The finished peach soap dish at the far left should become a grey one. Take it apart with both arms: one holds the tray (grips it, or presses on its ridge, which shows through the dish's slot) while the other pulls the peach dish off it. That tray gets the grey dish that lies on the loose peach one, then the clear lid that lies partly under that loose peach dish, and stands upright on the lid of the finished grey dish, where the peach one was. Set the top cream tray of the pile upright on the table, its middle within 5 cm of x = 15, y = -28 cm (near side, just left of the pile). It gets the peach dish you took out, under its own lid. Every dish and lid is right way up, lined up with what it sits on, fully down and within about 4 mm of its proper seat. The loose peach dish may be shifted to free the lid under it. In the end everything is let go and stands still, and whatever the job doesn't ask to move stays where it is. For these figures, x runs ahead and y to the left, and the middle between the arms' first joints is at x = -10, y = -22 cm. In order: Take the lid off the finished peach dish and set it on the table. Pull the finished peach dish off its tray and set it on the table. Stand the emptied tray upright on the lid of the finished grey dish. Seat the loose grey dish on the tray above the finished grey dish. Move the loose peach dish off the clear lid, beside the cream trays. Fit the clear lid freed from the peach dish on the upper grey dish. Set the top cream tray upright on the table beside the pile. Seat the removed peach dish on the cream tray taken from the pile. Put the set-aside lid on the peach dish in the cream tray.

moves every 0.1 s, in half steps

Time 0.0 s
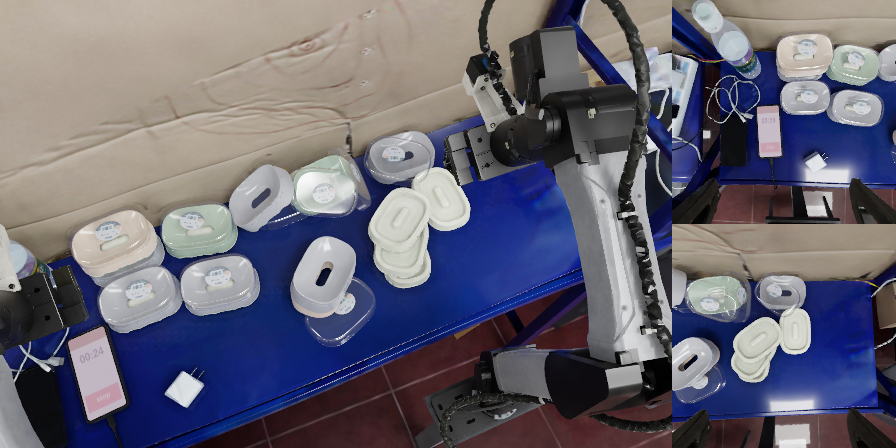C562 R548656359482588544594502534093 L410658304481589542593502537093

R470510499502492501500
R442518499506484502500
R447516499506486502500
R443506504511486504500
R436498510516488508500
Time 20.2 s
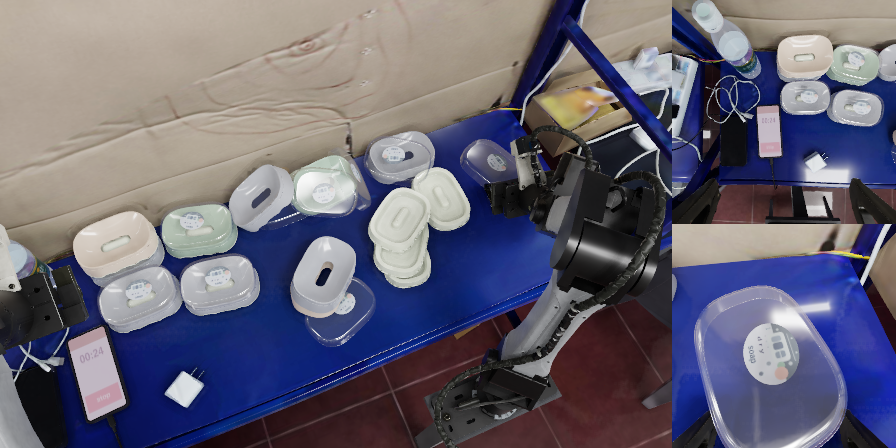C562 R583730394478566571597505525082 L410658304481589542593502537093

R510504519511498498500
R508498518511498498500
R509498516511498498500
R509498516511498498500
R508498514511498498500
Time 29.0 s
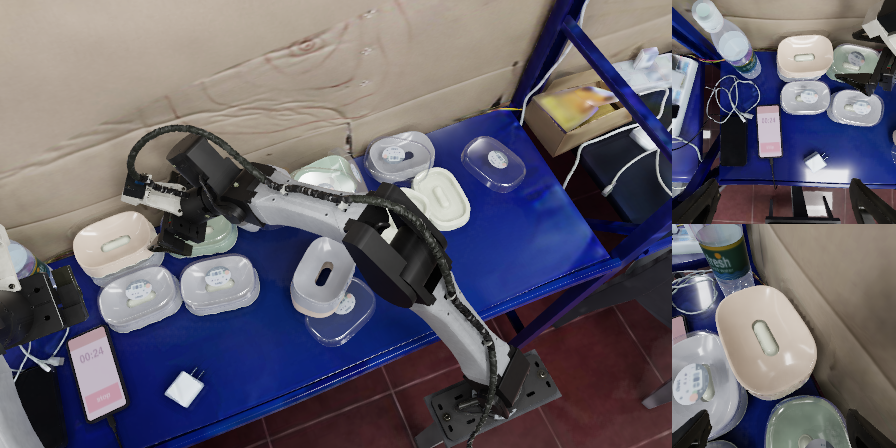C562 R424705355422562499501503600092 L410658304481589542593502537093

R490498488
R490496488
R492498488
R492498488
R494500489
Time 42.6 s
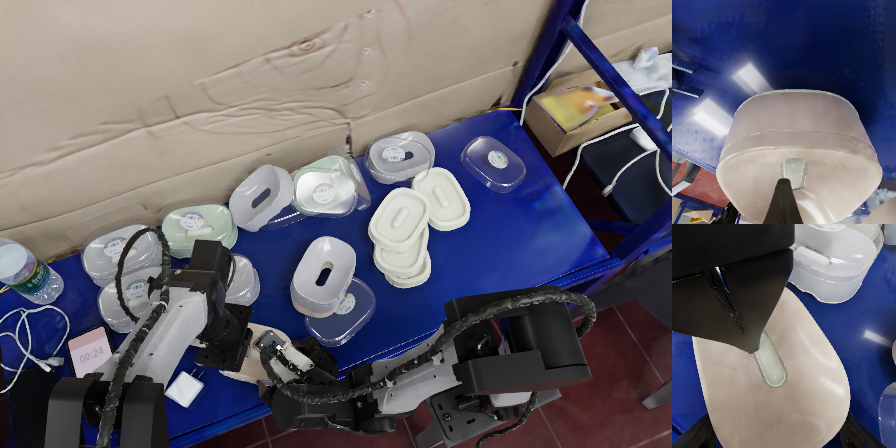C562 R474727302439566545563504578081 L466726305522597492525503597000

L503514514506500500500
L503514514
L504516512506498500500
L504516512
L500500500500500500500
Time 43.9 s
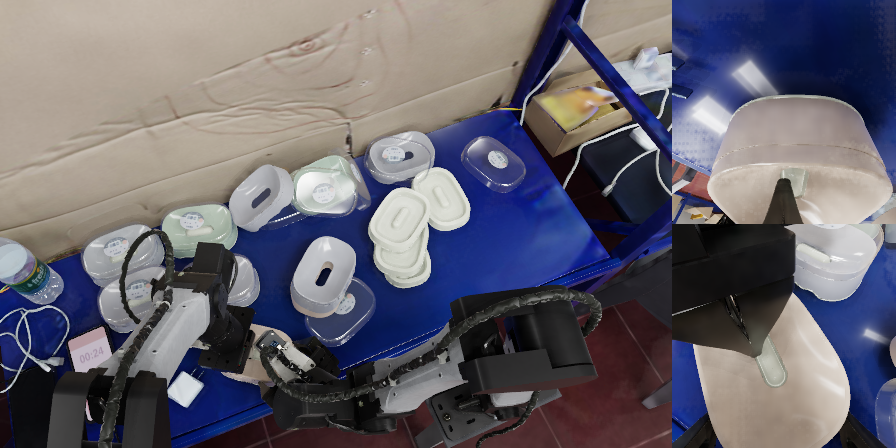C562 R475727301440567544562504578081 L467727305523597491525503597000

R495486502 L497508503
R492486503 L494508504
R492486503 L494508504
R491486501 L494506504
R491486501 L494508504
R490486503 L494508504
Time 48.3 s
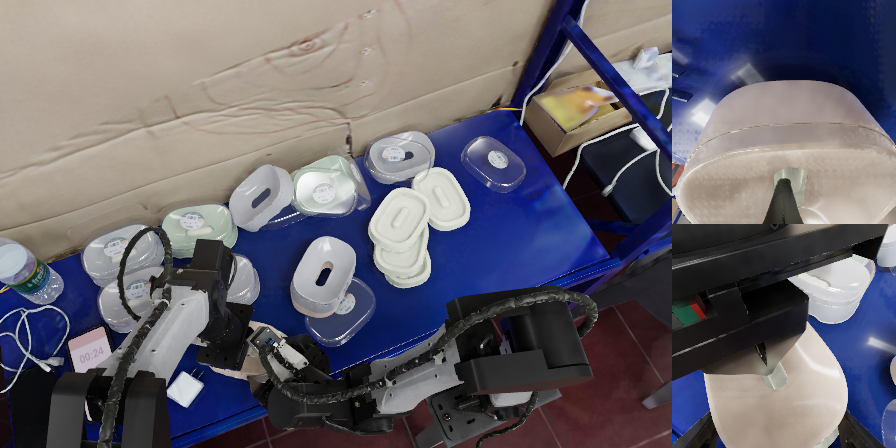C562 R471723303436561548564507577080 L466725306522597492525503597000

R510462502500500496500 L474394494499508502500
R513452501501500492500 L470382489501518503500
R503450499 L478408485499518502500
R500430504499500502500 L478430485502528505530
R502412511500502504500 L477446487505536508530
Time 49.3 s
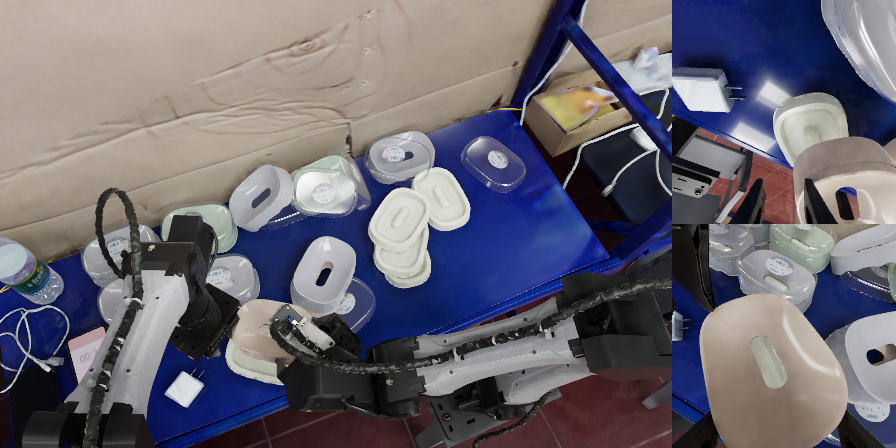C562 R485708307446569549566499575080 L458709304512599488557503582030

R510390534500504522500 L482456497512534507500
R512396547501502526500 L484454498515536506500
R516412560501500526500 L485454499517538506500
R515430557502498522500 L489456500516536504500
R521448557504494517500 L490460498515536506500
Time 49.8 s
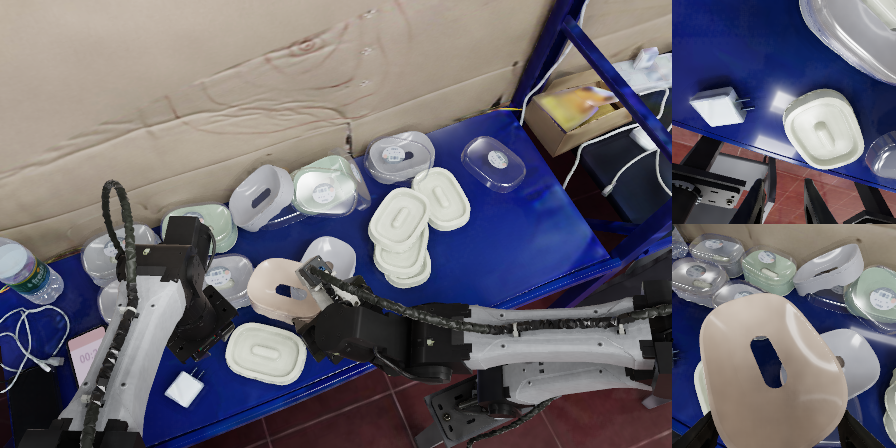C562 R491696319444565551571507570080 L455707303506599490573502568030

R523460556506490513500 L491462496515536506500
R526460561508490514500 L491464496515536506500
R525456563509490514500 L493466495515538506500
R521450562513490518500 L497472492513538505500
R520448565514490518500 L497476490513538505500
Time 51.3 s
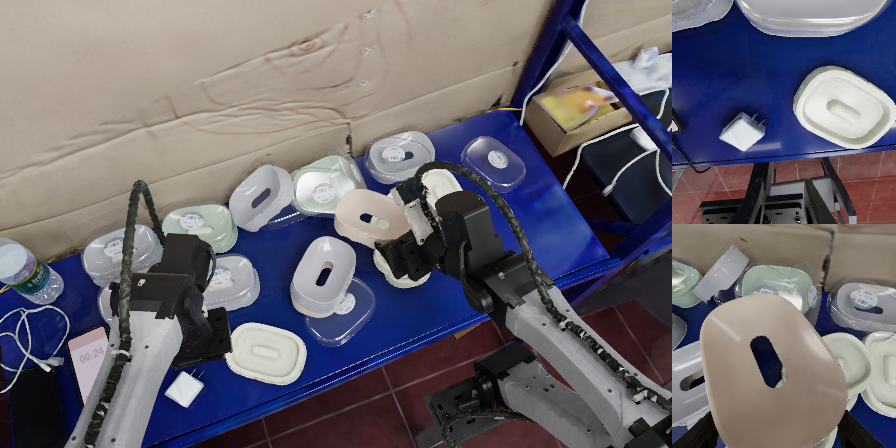C562 R523698349450566556580511559080 L451705301498600501598502520030

R532450538530492511500 L505480510519530501500
R554452549530498511500 L505482508522534500500
R534450541531496510500 L505480508520526499500
R529448541532492506500 L507480509520528499500
R535452543531494503500 L508480512520530497500
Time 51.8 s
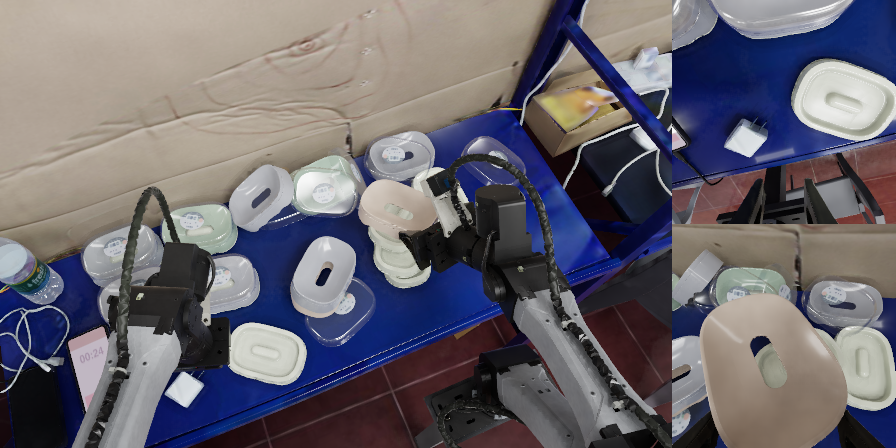C562 R535699354451563560583513554080 L451705300498600506600502504030

R557458552529500503500 L509484510520534497500
R542456546530496501500 L509480510520526497500
R543458540530494501500 L510480512521528495500
R549460540532496500500 L512482513521528495500
R565460542533500498500 L513484511522532493500
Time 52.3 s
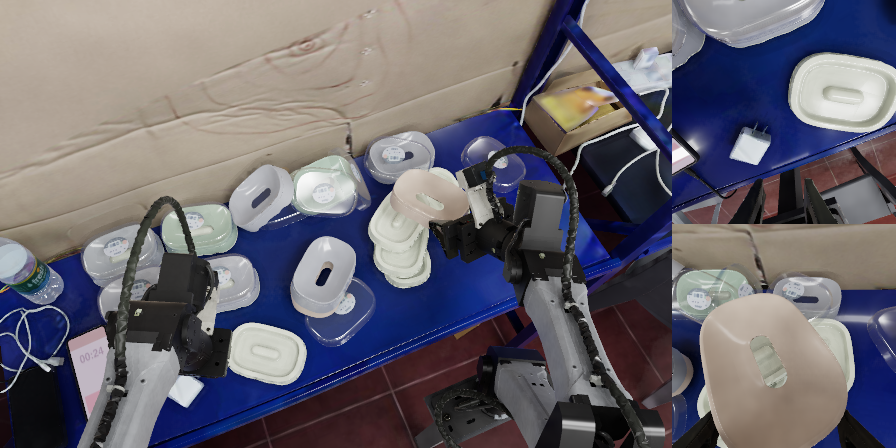C562 R549701360456562565588514546080 L450706300498599511599503487030

R548462538531496497500 L513482511520526493500
R547466529530496494500 L517482513520528493500
R555470523532498495500 L518482515521530491500
R572476519530502494500 L519484512521534489500
R552474520528498494500 L517480513519528490500
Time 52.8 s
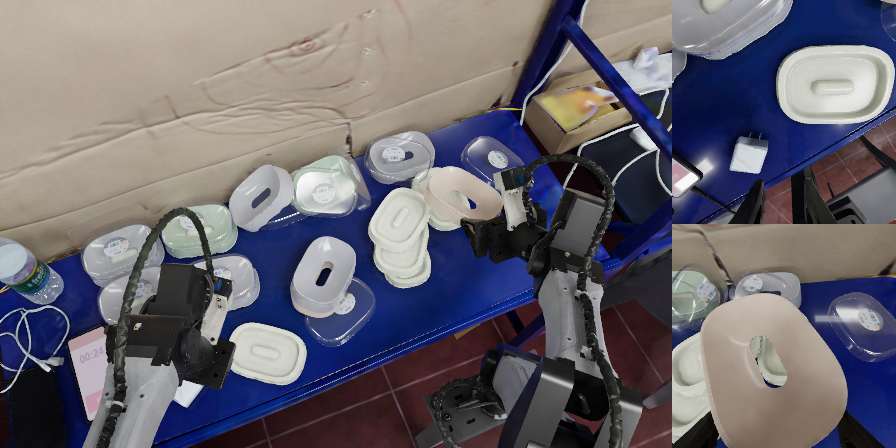C562 R563704361461560570592515537080 L452708299502599514595502470030

R548474514529496492500 L517480513520528488500
R554478510530496490500 L518480515521528489500
R573486505528502489500 L519484512522532487500
R555482508526498489500 L517480513520526488500
R551480507527496487500 L518480515520526488500
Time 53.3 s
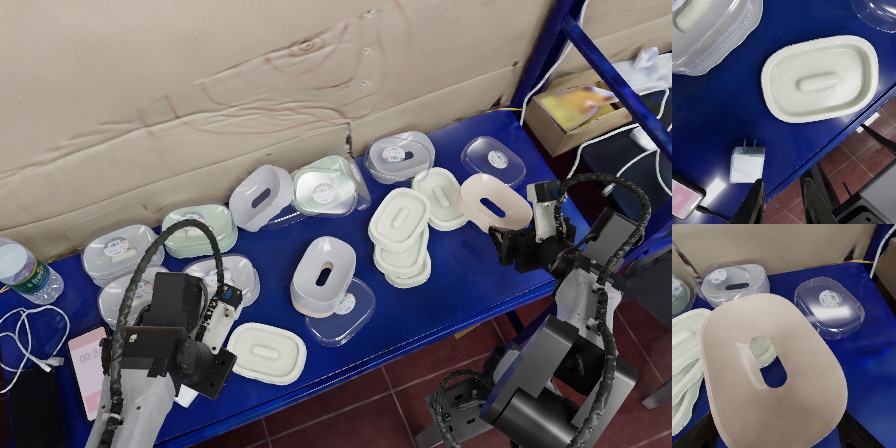C562 R575709359466558574594516530080 L453709299508598517589500455030

R558482505525496484500 L520480516522530487500
R577490502525502486500 L520482514522532487500
R558486505523498485500 L517480513520526486500
R558484510524498481500 L518478515522528487500
R568486511525498475500 L520480516523530485500
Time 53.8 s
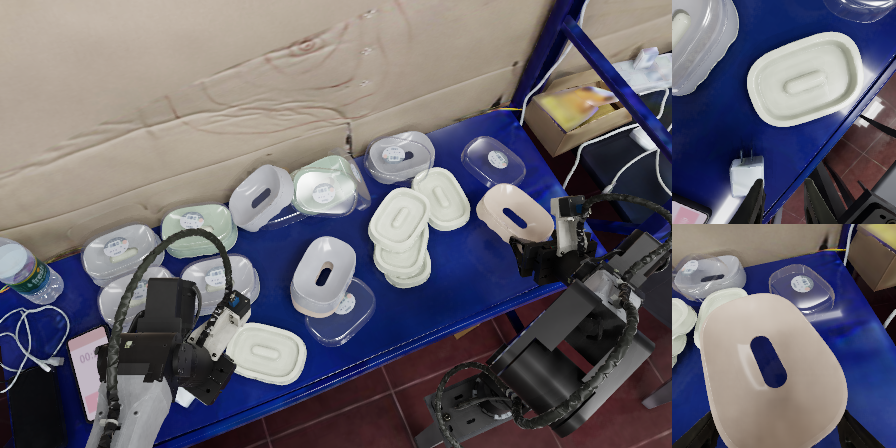C562 R586714356471557577596516524080 L454710299514597518581499442030

R584494509525502475500 L521480512523534485500
R570486512522500476500 L520478514520528486500
R553496518524496477500 L523480513523534485500
R545508522524494477500 L525482514524542481500
R535522520521492480500 L526488510525550480500
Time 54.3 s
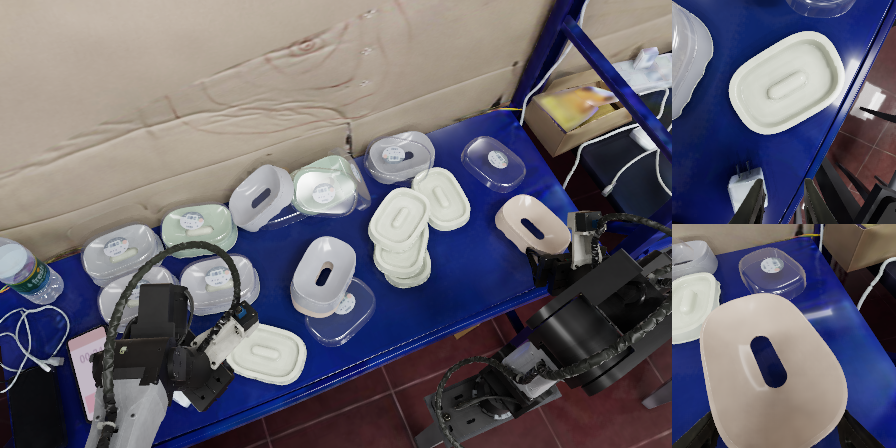C562 R594723354476557578597515519080 L456712299523595519569498427030

R524526516517494483500 L528488511525554480500
R518510520520492482500 L531490510524558477500
R520502521520494482500 L531494510522558476500
R516498515515496484500 L533496508522558476500
R514496509509498488500 L534498507522558476500
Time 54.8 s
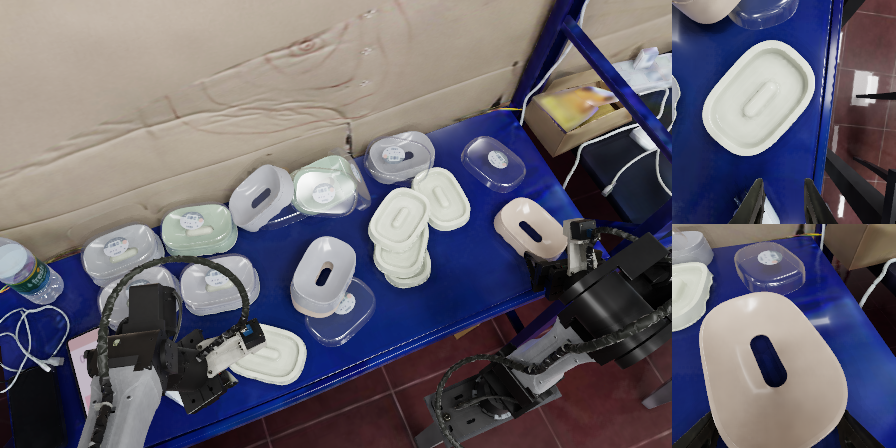C562 R595727356476553581597510522080 L459715298537592513542496409030

R512494507506498490500 L534496507520556476500
R510494506503498493500 L531494508518548475500
R510494506503498493500 L529490509518542477500
R510494506503500493500 L526486510518538477500
R510494506503500493500 L526484510517534479500
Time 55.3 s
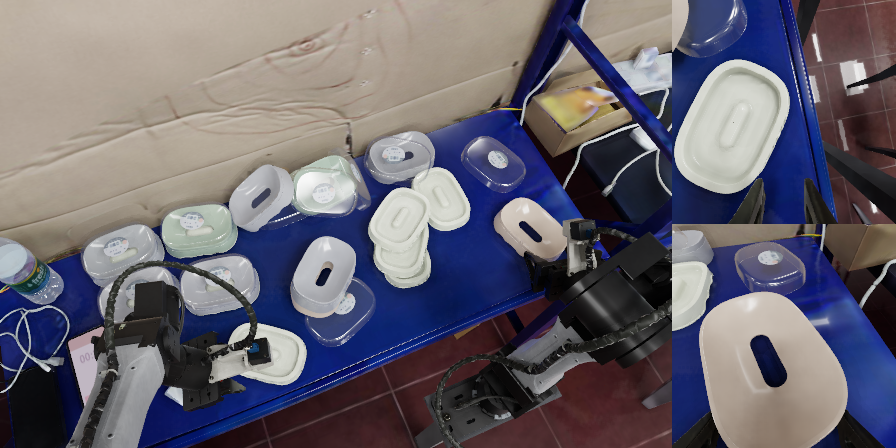C562 R595727356476553581597509523080 L463720298548588504515496401030

R510494506503500493500 L524484511515532478500
R511494504503500493500 L523480513514526480500
R509494505502500494500 L518474515513518482500
R507494505 L515468517513508483500
R507494505 L513466516512504485500
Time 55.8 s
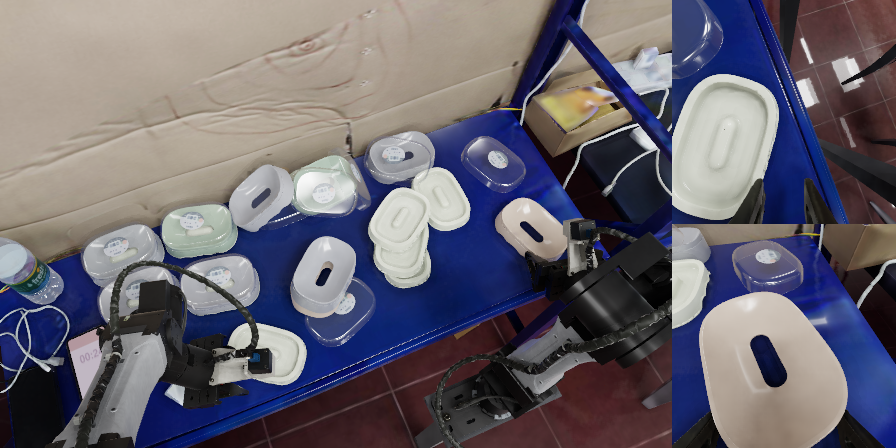C562 R596728356477553581597508522080 L465722297552586499501498400030

R505494504 L513468516509500486500
R505494504 L511468515509500488500
R503494503 L509472514506498490500
R503494503 L507480509505498493500
R501496503 L506486502
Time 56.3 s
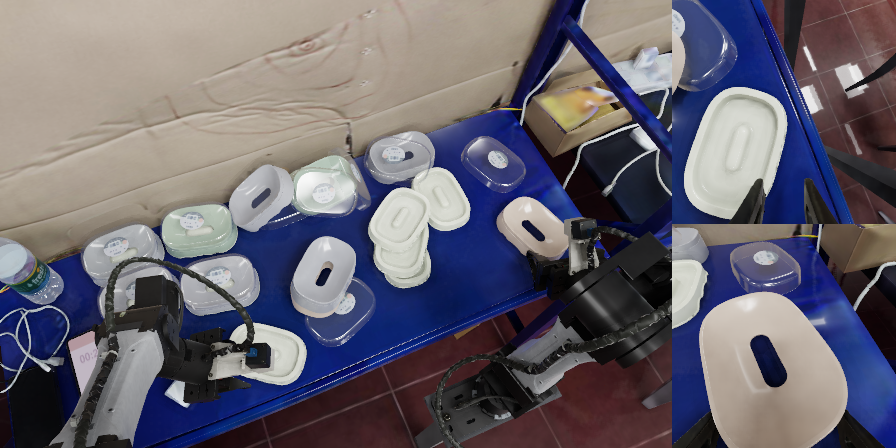C562 R597727356478553582597507522080 L467718299556583501501501400030

L503492499
hold
hold
hold
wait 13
L516514504500502500500
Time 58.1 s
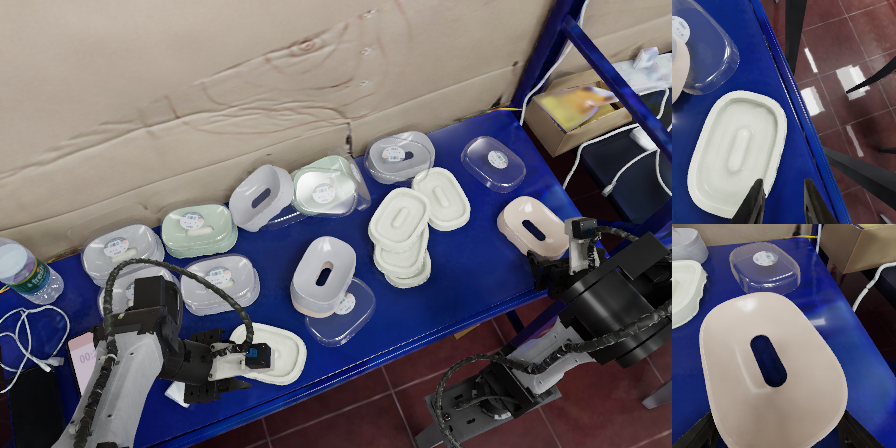C562 R597727356478553582597506522080 L467717299557582502501502400030

L530526505500504500500
L542540508500506500500
L543548506
L538548508500500500500
L526536510
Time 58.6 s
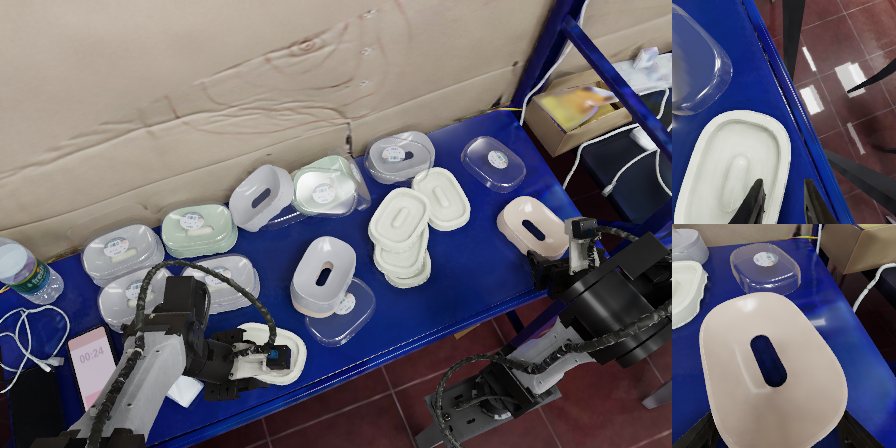C562 R597727357478553582597506522080 L473722300556583500498502400030

L521532506
L516530504
L516532498
L515530495
L513528494496500499500
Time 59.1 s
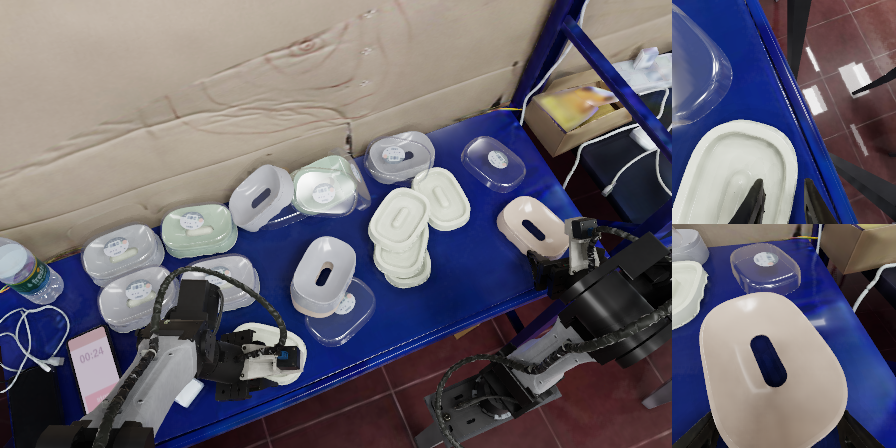C562 R597727357478553582597506522080 L477726301556583502499504400030

R500500500500500500504 L513528494
L513528494
L511522494
L507516492
L505512493
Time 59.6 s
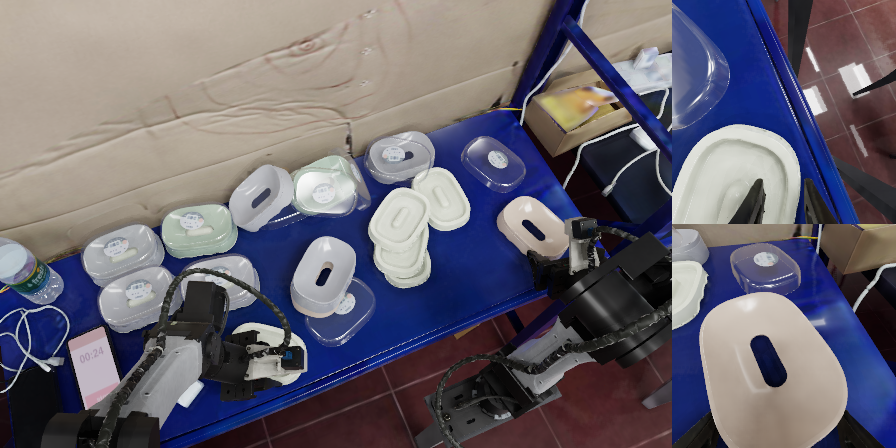C562 R597727357478553582597506522079 L478729302556583502499503400030

L505512491
L504512489
L504512489
L504510491
L504506495
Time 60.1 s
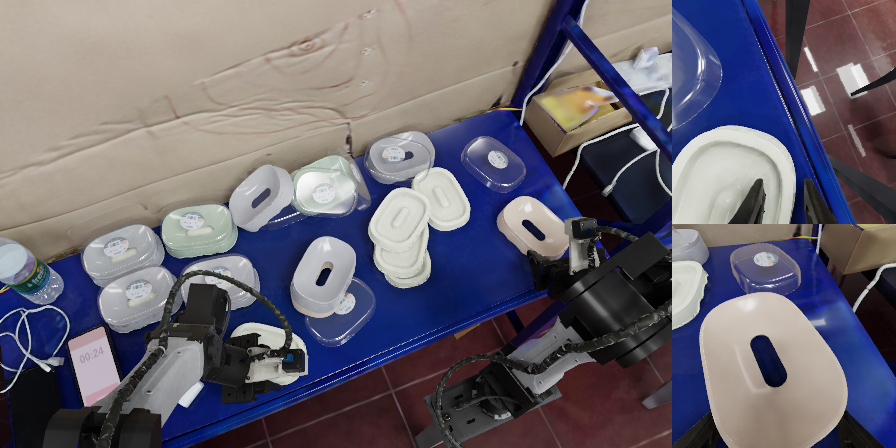C562 R597727357478553582597506522079 L478730301556583501499502400030

hold
hold
hold
hold
R500500500500500500514 L501500498498500499494
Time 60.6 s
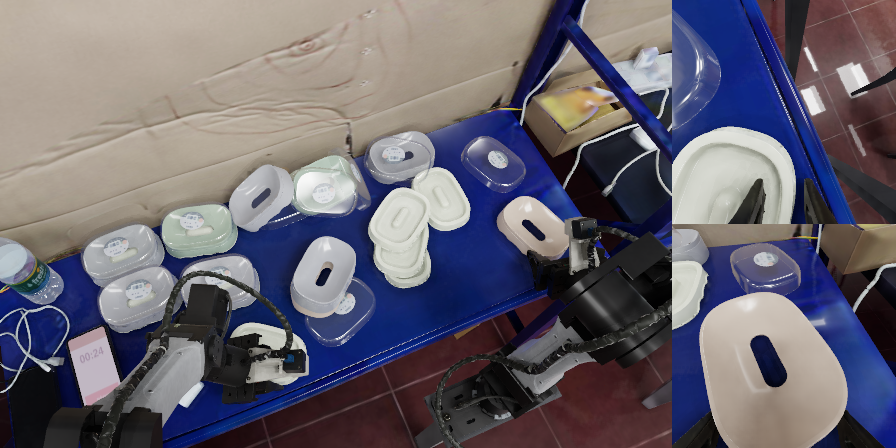C562 R597727357478553582597506522081 L478730301556583501499502400029

R500500500500500500514 L501500498498500499494
R500500500500500500510 L500500500498500499489
L500498500500500500489
L500498500500500500489
L500496500500500500492
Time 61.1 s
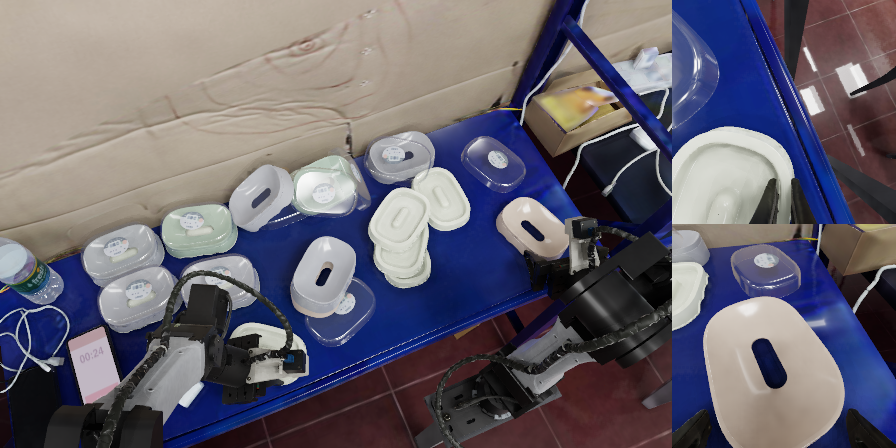C562 R597727357477553582597506523092 L478731301556583501499502400012

L500496500500500500494
L500498500500500500495
L500498500500500500495
L500498500500500500495
L500498500500500500504
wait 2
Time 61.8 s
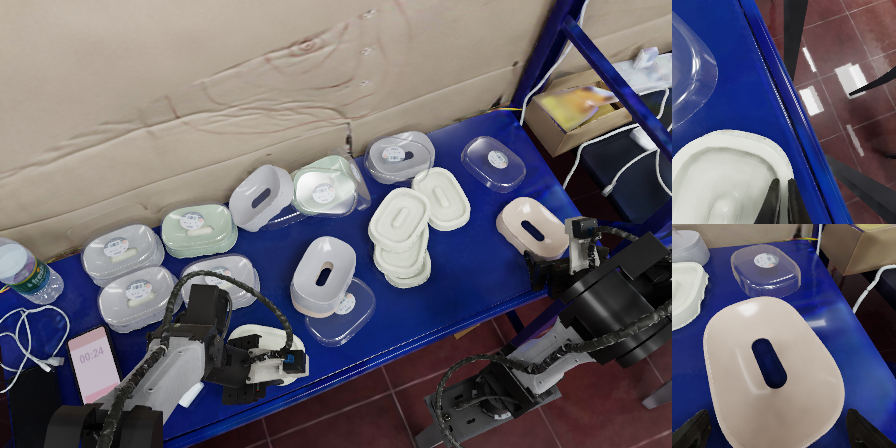C562 R597727357477553582597506523092 L478731300556583500499501400008

hold
L500498504
L501498503
L501498503
L501498503
L500498504
L500498504
hold
hold
L500498504
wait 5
R501486496501500498500 L500488500502500501500
R504470495503500497500 L499474502504500500500
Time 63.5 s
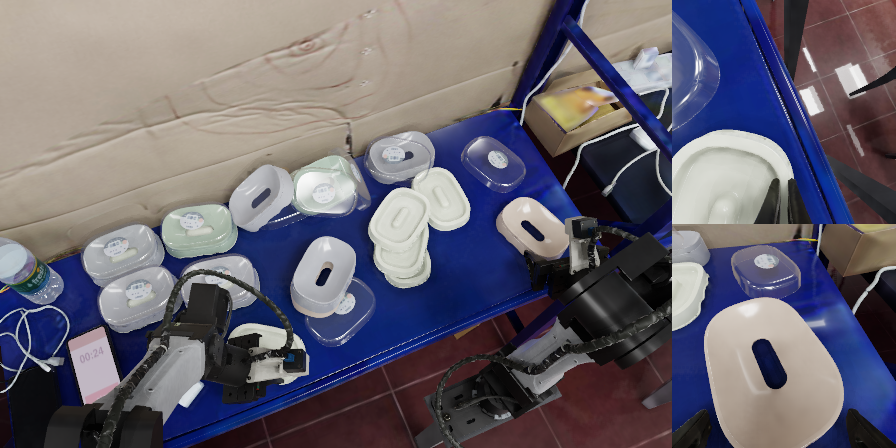C562 R597726357478552582597505523092 L478730301556583501499502400008

R496460488499500502500 L499452491498500499500
R490458481495500509500 L497434480491500501500
R481464478490498515500 L497422469485500501500
R473470477487498518500 L496418460480500501500
R470482478487498518500 L497436458480500501500
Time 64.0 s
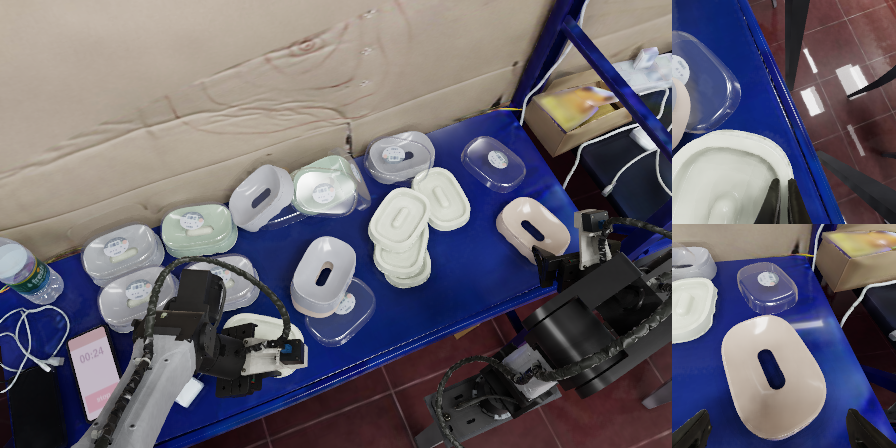C562 R597717354478554582597505523092 L478715300556583501499502400008

R469486480484500513500 L483444483485496501500
R473488481481500510500 L471450508492490499500
R478486485479500505500 L465450529498488499500
R480486486478500502500 L452470542500484500500
R475488486476500501500 L446494546498484499500
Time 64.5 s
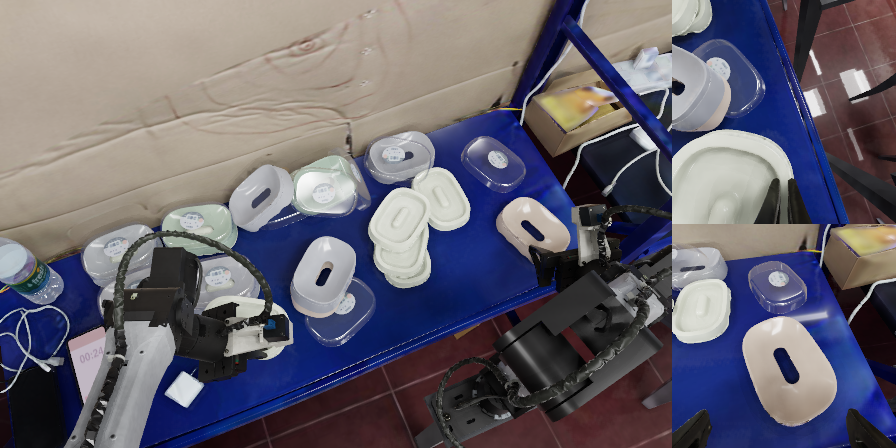C562 R593712352478559577597507523092 L473705306556583505507502400008

R474490484474500501500 L438510551498482499500
R480496486478502502500 L454512536498488499500
R480494484476504501500 L453506540500488500500
R477490481472504500500 L446506546501486498500
R477482482471504497500 L435508557500482500500
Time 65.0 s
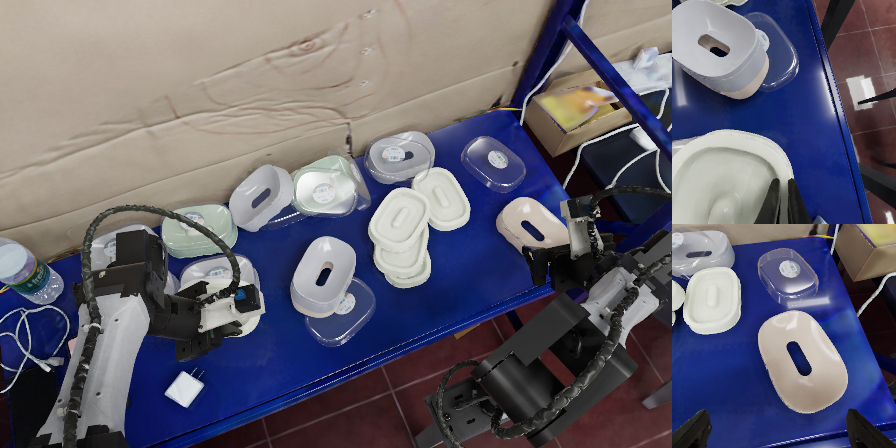C562 R589708350479568570597505524092 L462705315555583512519501402008

R472476483472504496500 L431510557498480499500
R466480483470506495500 L434510556499480497500
R462482481470506495500 L431510557501478498500
R459480484472508494500 L429510556499476497500
R457480490477510493500 L430510559499476497500
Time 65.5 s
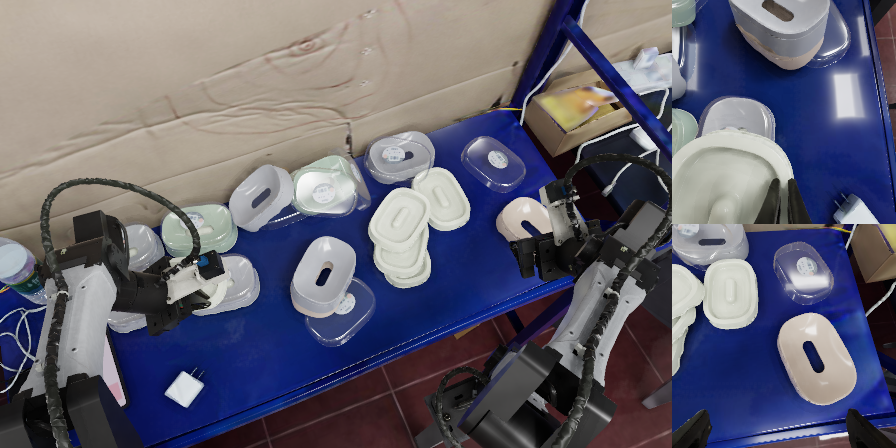C562 R581702349483577561596501527092 L448706327553583519533501406008

R453480493479510492500 L429510563499476497500
R453484495481512495500 L429510563499476497500
R453484495484514496500 L427512562499474497500
R454486497486516497500 L428512558499474497500
R452486497487516495500 L428514558497474497500
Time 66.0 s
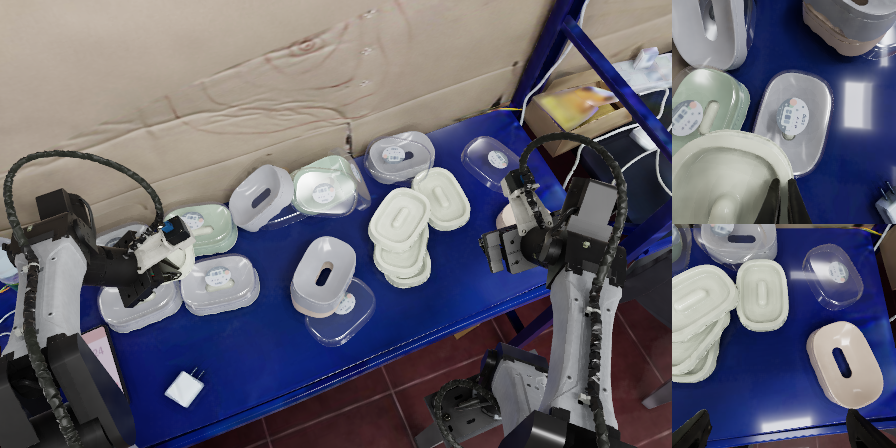C562 R568699349484582555595498530092 L434706339549583527547501412008

R451484498489516496500 L426516559497474497500
R453486499488516498500 L426518559497474497500
R449484498489516500500 L436524544497478497500
R444482500489514500500 L445530532497484497500
R444484502489514502500 L454532525497488497500
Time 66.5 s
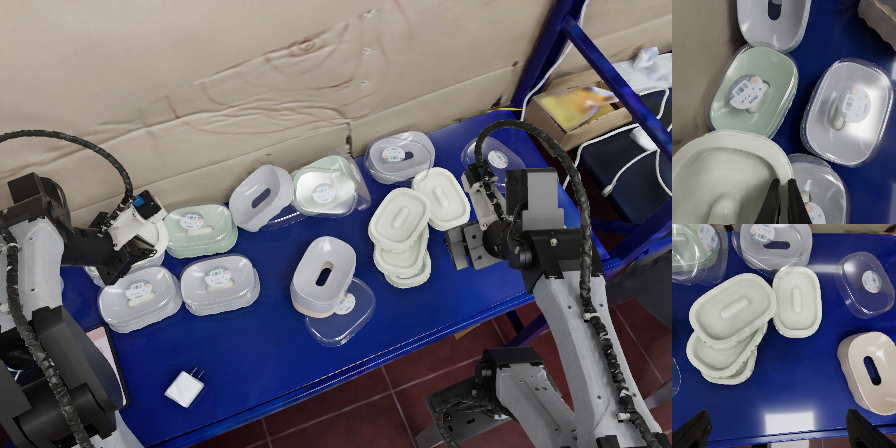C562 R554695348483585550594499533092 L423708348546582533557501418008

R464490503491516501500 L465528519497492497500
R475494503489516500500 L469528514499494497500
R478496502492514499500 L472526511
R475488503494510498500 L473526509
R479490505496510499500 L475526510
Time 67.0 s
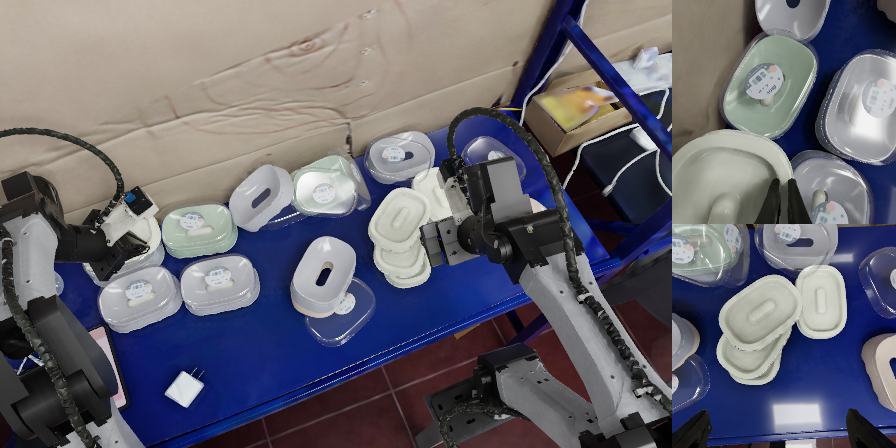C562 R544694347481588544594504533092 L419711351545582534559500420008

R485492505497510497500 L478524507
R490494505497510497500 L478524507
R490494505497508497500 L480522507
R491492507497508497500 L481522505
R489492506499508497500 L481522505
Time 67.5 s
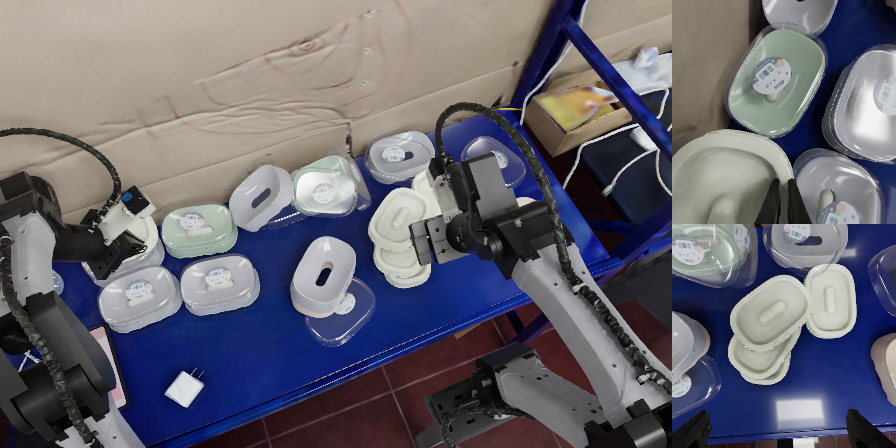C562 R540693347481589542595505532092 L417712352545582534560500420008

R491492507499506497500 L481522504
R497494507499506497500 L483520504
R502496507500508496500 L487518501
R503496508501506496500 L487516501
R504496506501506496500 L487516501
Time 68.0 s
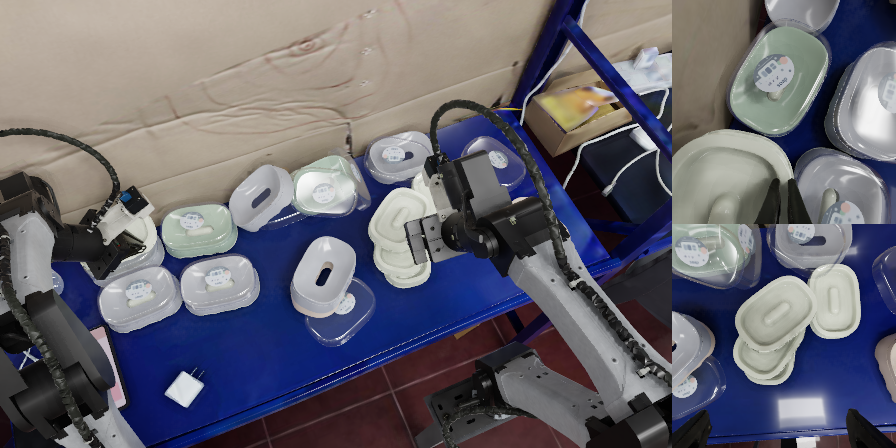C562 R538693347481589541595505531092 L416713352545582534560500420008

R506496507501506496500 L487516501
R506496507501506496500 L489516500
R504496506 L493510502
R502498505 L499502502
hold
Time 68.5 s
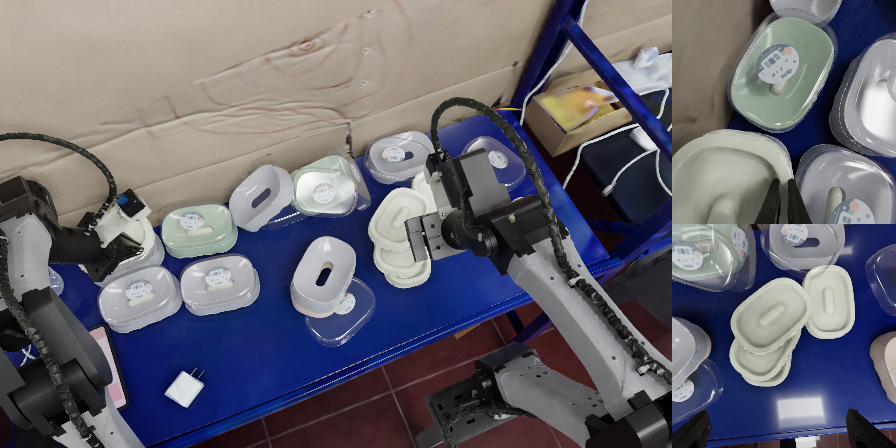C562 R539693348484589542596504529092 L415715352546582534560499420008

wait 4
L501500496498500499500
L502502494497500497500
L502504494
L503508493
L501514492
L501518492
L501522492
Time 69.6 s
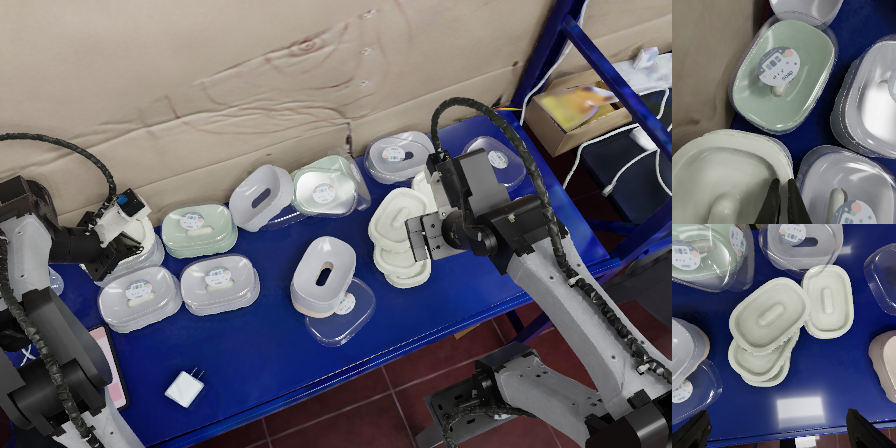C562 R539693348484589542596503529092 L415715353546582535560500420008

L501524492
L501522492
L501520492
L501518492
L502516490
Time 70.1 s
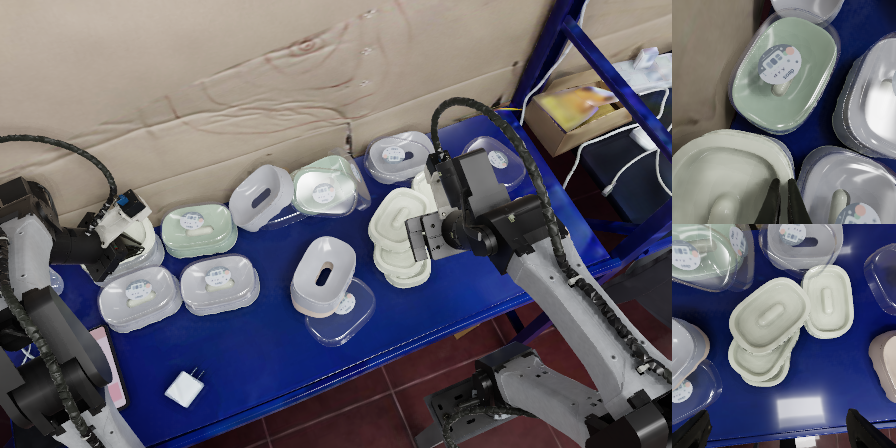C562 R539693348484589542596503529092 L415716353546582535560500420008

L502516490495500496500
L503514493
L502510494
L503504497
L503502497
L503502497
L503502497
L503502497
L503502497
L503502497
L500500500500500500500
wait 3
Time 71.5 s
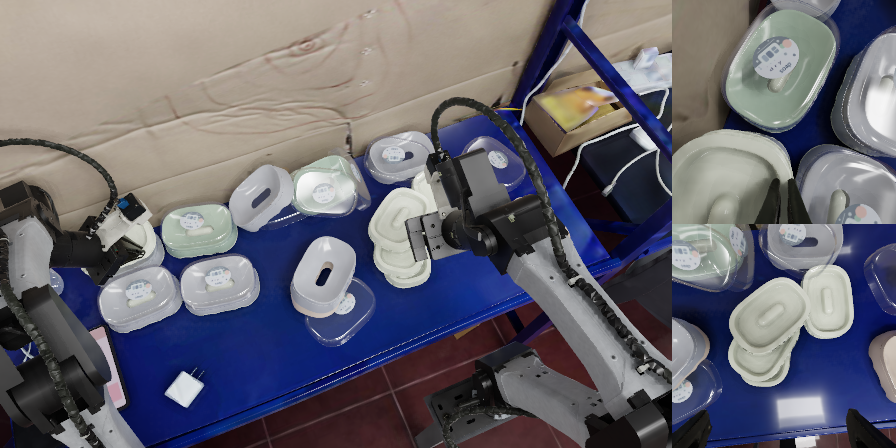C562 R539693348484589542596503529092 L415718352547582534560498420008

L500500500500500500514
L500500500500500500514
L499498502500500500509
L497498501
L497496501
L497496503
L492484499
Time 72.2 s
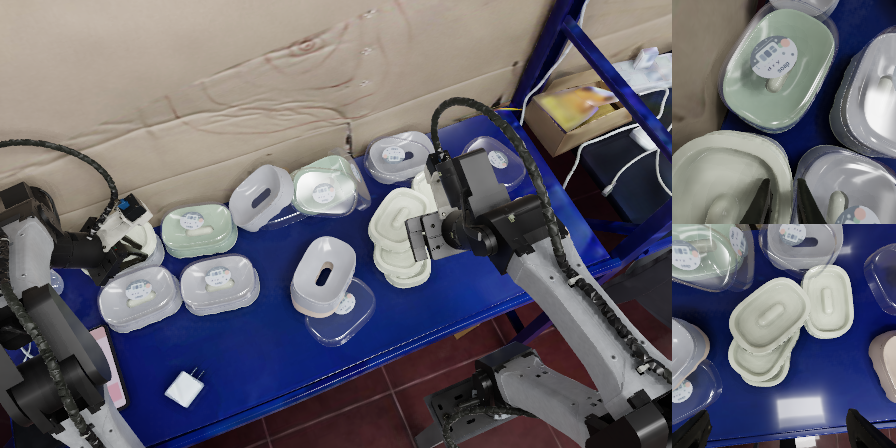C562 R539693348484589542596503529092 L415718352548581533560497420020

L485474494
L480444486503500503540
L476418480507500505540
L497390469509500505540
L519360462512500509534
